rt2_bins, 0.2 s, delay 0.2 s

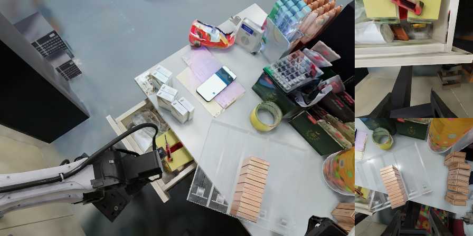R 274 -243 766, 48 3 -88, 2 -100 -2, 36. L 115 136 491, 9 0 -100, -28 -96 -2, 50. Camera 150 -1 1218, 25 20 -95, 64 -77 0

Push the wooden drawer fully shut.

0 128 128 128 128 128 128 154 132 126 103 127 126 128 116
